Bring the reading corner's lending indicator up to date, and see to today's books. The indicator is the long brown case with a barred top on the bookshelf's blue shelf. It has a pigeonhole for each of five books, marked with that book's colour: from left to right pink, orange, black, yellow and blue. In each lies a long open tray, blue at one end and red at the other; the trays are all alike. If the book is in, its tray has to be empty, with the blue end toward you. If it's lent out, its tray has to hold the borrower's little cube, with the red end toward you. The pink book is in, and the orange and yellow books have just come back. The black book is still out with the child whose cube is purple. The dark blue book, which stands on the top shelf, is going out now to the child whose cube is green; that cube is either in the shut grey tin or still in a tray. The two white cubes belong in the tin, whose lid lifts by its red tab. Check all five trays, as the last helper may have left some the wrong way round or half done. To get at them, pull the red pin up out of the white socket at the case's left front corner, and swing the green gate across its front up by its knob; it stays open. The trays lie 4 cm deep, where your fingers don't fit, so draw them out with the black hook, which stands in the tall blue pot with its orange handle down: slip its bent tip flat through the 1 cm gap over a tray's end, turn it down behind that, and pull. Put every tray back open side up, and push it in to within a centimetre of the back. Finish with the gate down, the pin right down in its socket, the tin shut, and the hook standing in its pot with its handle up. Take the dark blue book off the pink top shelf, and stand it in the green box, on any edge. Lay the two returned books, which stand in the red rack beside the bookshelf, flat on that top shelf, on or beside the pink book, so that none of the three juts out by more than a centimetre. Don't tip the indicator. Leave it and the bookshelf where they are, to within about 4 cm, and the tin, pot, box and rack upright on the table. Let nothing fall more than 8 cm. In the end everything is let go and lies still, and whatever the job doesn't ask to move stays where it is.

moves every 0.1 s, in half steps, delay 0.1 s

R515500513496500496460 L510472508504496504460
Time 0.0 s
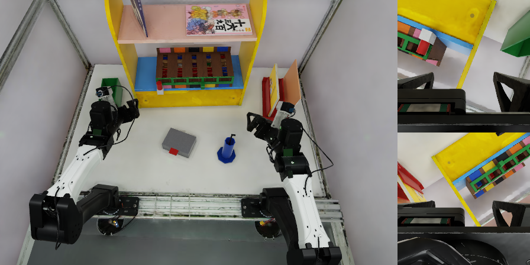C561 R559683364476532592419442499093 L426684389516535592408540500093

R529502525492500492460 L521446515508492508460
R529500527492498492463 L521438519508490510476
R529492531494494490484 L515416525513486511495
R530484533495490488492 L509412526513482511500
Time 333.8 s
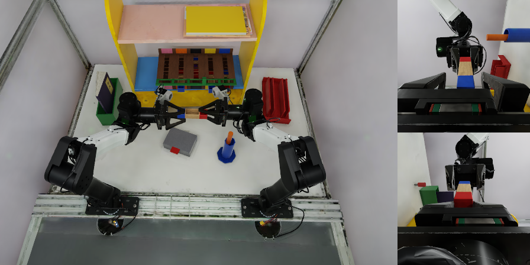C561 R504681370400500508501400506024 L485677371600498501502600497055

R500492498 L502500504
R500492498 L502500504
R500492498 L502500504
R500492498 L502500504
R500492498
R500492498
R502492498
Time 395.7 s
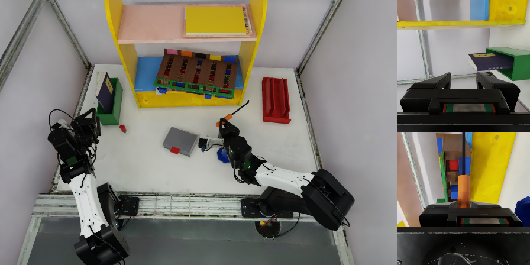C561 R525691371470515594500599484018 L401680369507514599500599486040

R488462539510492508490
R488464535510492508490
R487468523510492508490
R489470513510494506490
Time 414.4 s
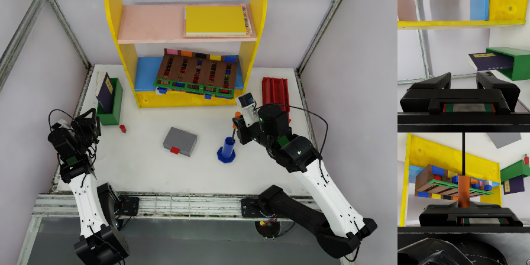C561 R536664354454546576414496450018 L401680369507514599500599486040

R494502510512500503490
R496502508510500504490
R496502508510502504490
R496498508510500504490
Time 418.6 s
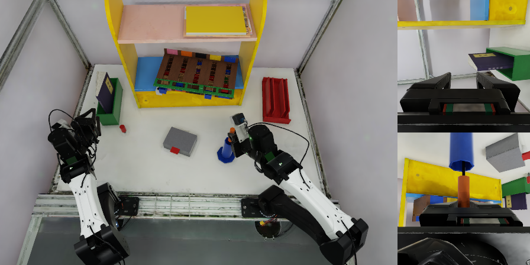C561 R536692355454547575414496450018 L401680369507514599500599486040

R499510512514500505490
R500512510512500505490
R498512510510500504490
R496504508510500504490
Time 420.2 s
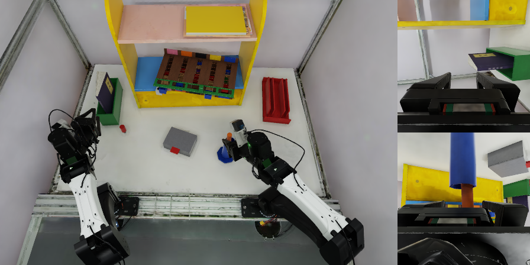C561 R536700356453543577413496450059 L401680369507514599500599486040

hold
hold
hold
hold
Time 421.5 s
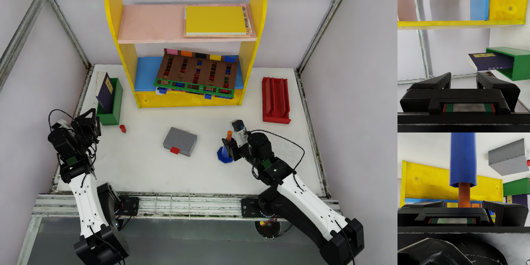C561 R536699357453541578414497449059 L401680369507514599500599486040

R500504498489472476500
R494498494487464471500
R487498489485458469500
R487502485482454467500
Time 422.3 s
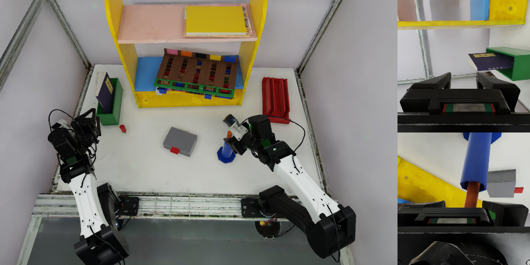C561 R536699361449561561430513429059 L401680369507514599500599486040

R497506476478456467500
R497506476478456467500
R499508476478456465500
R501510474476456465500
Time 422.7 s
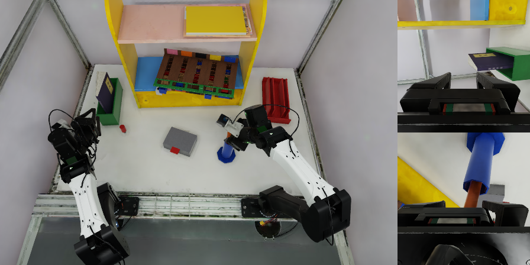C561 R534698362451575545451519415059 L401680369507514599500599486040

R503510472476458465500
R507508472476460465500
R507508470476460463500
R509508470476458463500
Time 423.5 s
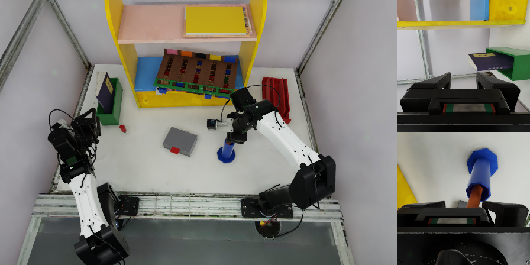C561 R532698364468593518493516402059 L401680369507514599500599486040

R517506467474462459500
R519506467474462459500
R521506467474466461500
R521504467474468465500
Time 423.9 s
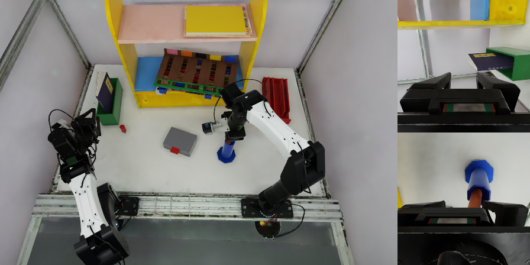C561 R530699365480598509510511401059 L401680369507514599500599486040

R521502467479478473500
R519500467481486481500
R519500469483494487500
R515498471486496491500
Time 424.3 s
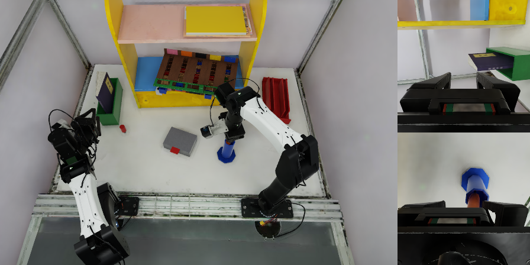C561 R530700365491600504523506403059 L401680369507514599500599486040

R511498473486498493500
R509498476486498493500
R509498476486498493500
R509498476486498493500
R509500476486498493500
R509500476486498493500
R509500474486498493500
R509500474486498493500
R509500474486498495500
R509500474486498495500
R509500474486498495500
R509500474486500495500
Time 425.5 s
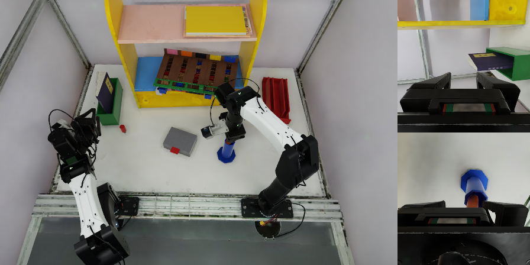C561 R530699365492600503524505403059 L401680369507514599500599486040

R509500474486500495500
R507500476486500495500
R507500478488500495500
R505500480488500495500
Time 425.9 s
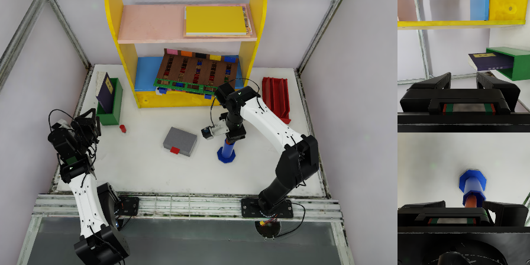C561 R531699364493600502524504403059 L401680369507514599500599486040

R505500480488500497500
R505500482488500497500
R505500482488500497500
R505500482488500497500
R505500482488500497500
R505500482488500497500
R503500482490500496500
R503500484492500498500
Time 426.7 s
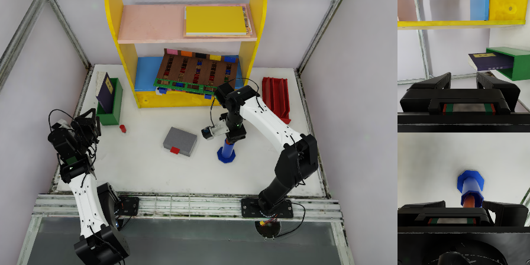C561 R531699364494600500524502403059 L401680369507514599500599486040

R502500490
R500500494
R498500496
R498500496
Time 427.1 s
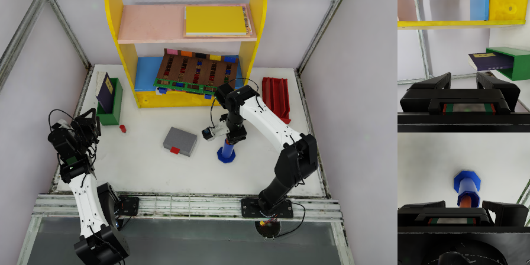C561 R532700362495600498524499403059 L401680369507514599500599486040

R498500496
R498500496
R498500496498500500460
R498500496498500500460
R498500496498500500460
R498500498500500500479
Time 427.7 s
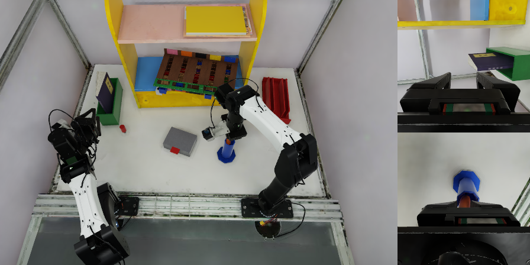C561 R532700362495600497524498403020 L401680369507514599500599486040

R496500502500500500481
R496500502502500500481
R498500502502500500481
R502466490508500506490
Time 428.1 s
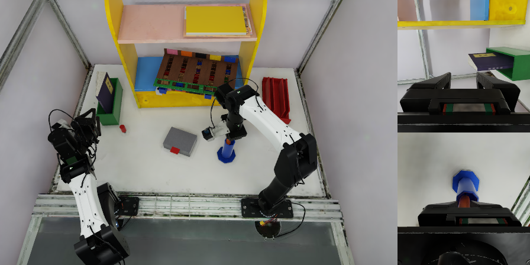C561 R532700362495600496525498403020 L401680369507514599500599486040

R505434478516500509490
R512404463529500519490
R518386453539500524490
R527386443543502526490
R531398440541502524490
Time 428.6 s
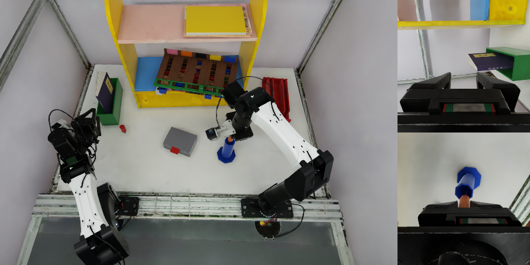C561 R533688358488599508525511404020 L401680369507514599500599486040

R533414440539502524490
R535422444539504524490
R530428453541504522490
R522432461543506522490
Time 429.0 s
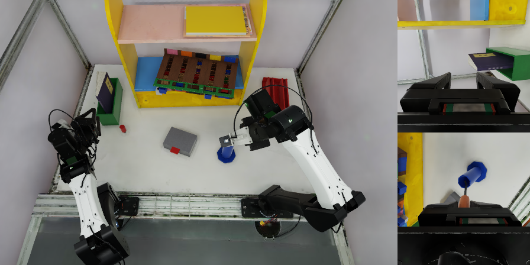C561 R540669345472590533522540411019 L401680369507514599500599486040

R501466486539508514490
R486496509536514508490
R471516529536518506490
R466516544540524508490
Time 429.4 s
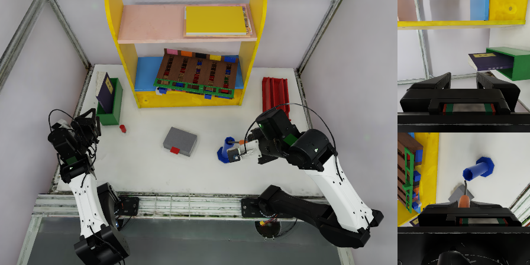C561 R540665337465582545523554419019 L401680369507514599500599486040

R464506550549530516490
R462498550553532520490
R456500552559532521490
R450502554563534523490
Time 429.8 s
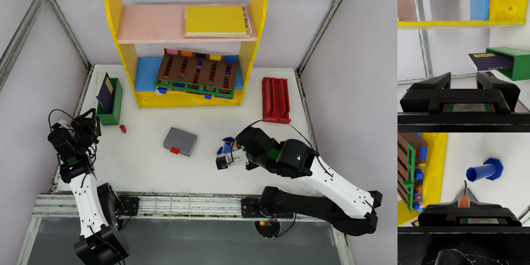C561 R534672338469575558523565428019 L401680369507514599500599486040

R448502554567534527490
R446498553569536531490
R444494551570534533490
R442492547570534533490
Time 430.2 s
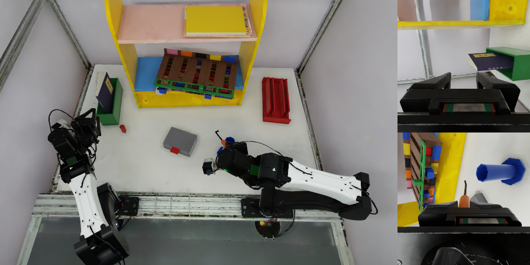C561 R526681340473558577520581445019 L401680369507514599500599486040

R450486542564530535490
R456478536560528535490
R465472530552524536490
R469466523548522534490
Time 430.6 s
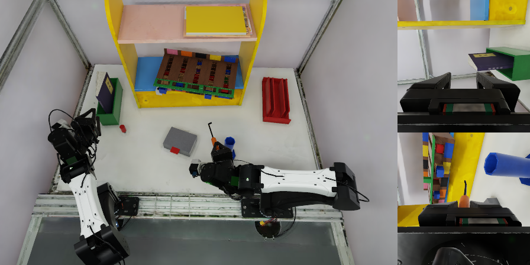C561 R517688343479537590515593465019 L401680369507514599500599486040

R477468519541520530490
R481472515537518528490
R487472515531516527490
R491472516529516527490
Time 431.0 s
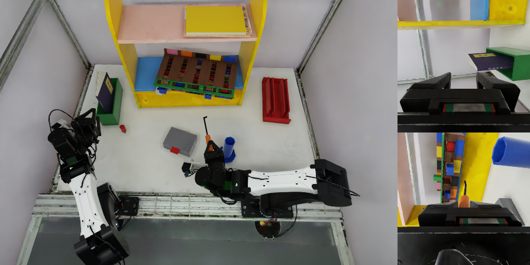C561 R512691345481522596511597480019 L401680369507514599500599486040

R493470524525518525490
R497470532521520525490
R505466526517518525490
R513466525513516525490
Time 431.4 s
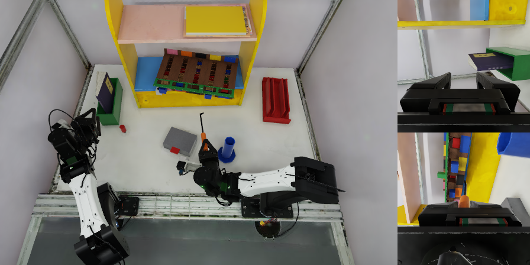C561 R508692348483513598509599488019 L401680369507514599500599486040

R517470523511514522490
R517476525509516520490
R515482523507514516490
R511482522505512516490
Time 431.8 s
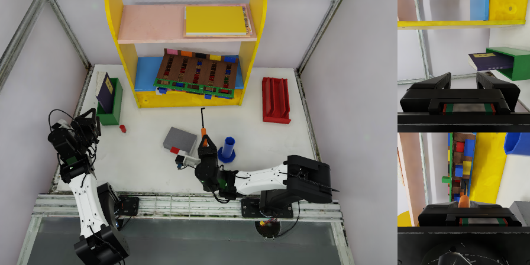C561 R508690351487510599506599491019 L401680369507514599500599486040

R511478522507512518490
R505476522507510520490
R503474518507508520490
R503472512507506520490
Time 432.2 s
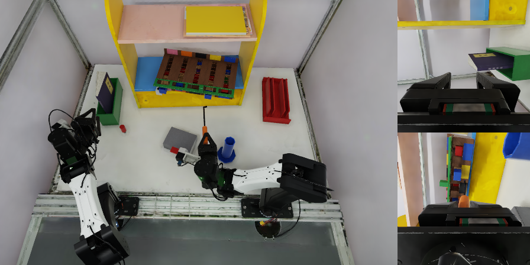C561 R509692354491510599507599491019 L401680369507514599500599486040

R504470506507506520490
R504472504505504520490
R504474506505506520490
R504474506505506520490
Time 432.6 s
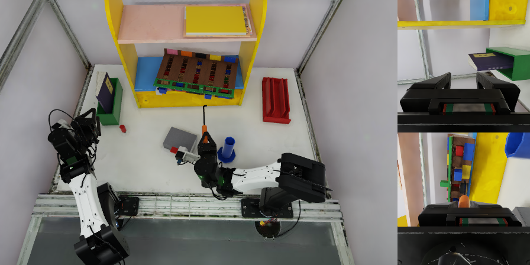C561 R508691354491509599507599492019 L401680369507514599500599486040

R506476504505506520490
R508478504505506518490
R508478504505506518490
R508480504505506518490
R508480504505506518490
R508480504505506518490
R508480504505506518490
R508480504505506518490
R508480504505506518490
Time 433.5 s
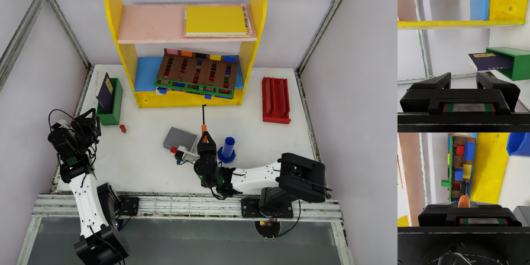C561 R508690354491509599505600492019 L401680369507514599500599486040

R508482504505504514490
R508486502502504510490
R506490502502504508490
R506492500502502506490
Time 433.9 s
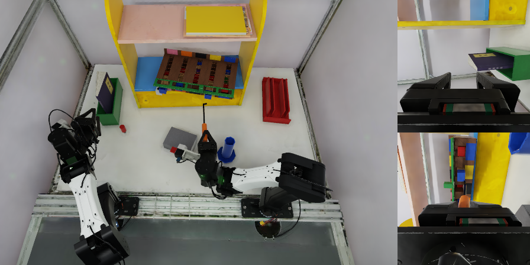C561 R509689355491507599501600493019 L401680369507514599500599486040

R506492500
R506492500
R506494500
R506494500
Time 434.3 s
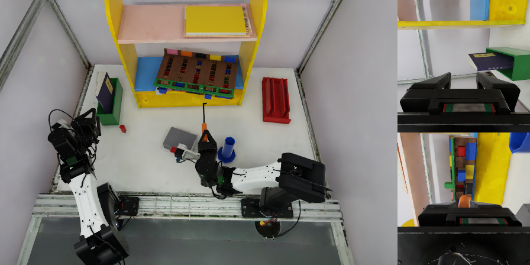C561 R509689355491507599499600493019 L401680369507514599500599486040

R506494500
R506494500
R506494500
R506494500
R506494500
R506494500
R506496500
R506498500
R504500500
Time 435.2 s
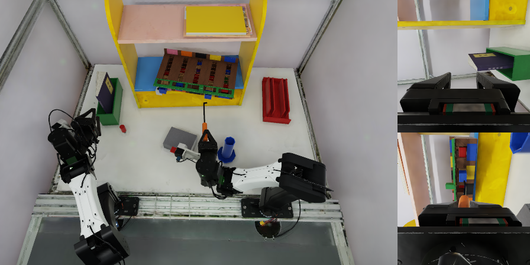C561 R509688355492506599498600494019 L401680369507514599500599486040

hold
hold
R504502500
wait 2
R502504498
R502504498
R502504500
R508502510
R517500519
R517502531
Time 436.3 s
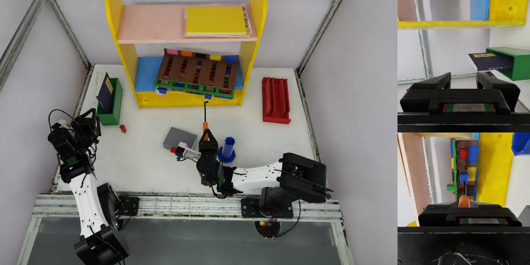C561 R510688356493506600497600494019 L401680369507514599500599486040

R512502537498494500490
R502504542498490498490
R498506544498490498490
R494504544500488498490
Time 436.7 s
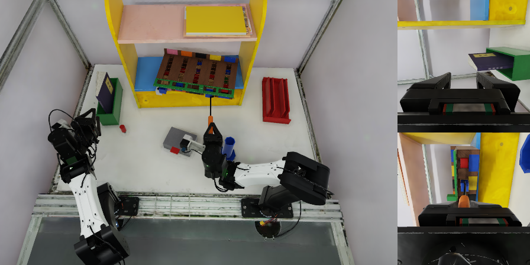C561 R515687363496506600497600494019 L401680369507514599500599486040

R490506545500488498490
R486508545500488498490
R484508545498490498490
R479502531500490500490
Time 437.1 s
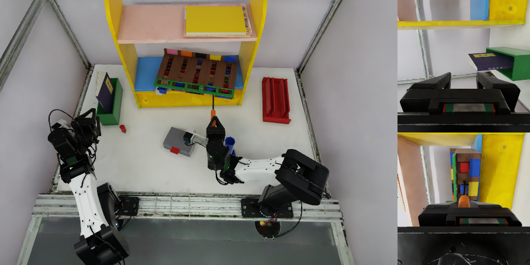C561 R517688369496506600497600494019 L401680369507514599500599486040

R482500537500490500490
R484498539500490500490
R484498541500490502490
R482496535500490502490
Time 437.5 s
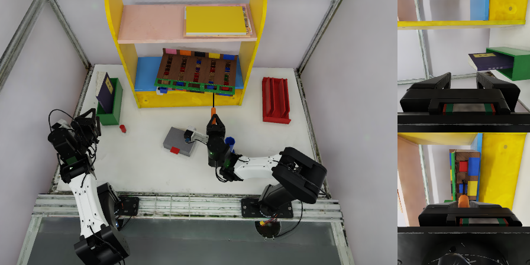C561 R517688372496506600498600494019 L401680369507514599500599486040

R481496531500492502490
R481496529500492502490
R481496533500492502490
R484496535500492502490
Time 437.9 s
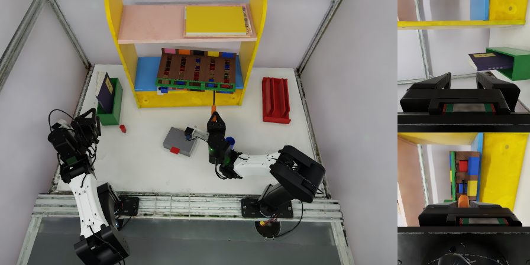C561 R518688375496506600498600494019 L401680369507514599500599486040

R484496535500492502490
R483496529500492502490
R481496523500492502490
R481496517500492502490
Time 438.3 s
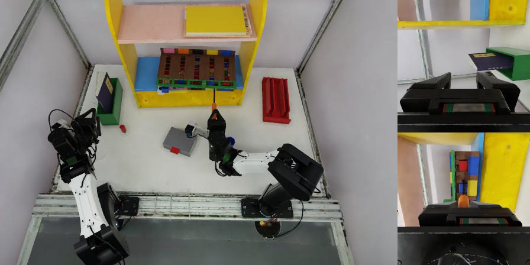C561 R518688378496506600498600494019 L401680369507514599500599486040

R481496517500492502490
R481496517500492502490
R481496517500492502490
R481496517500492502490
R481496517500492502490
R481496517500492502490
R481496517500492502490
R481496517500492502490
R481496517500492502490
R481496517500492502490
R481496523500492502490
R481496529500492502490
R480496535500492502490
R480496537500492502490
R480496537500492502490
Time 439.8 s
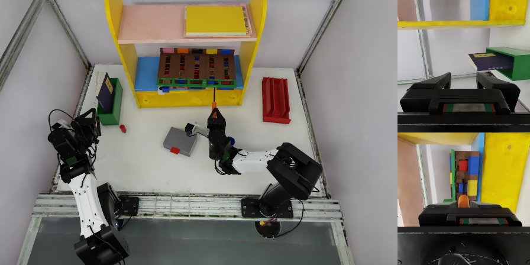C561 R518688380496506600499600494019 L401680369507514599500599486040

R480496537500490504490
R479496533500490504490
R479496533500490502490
R480498505500490502490
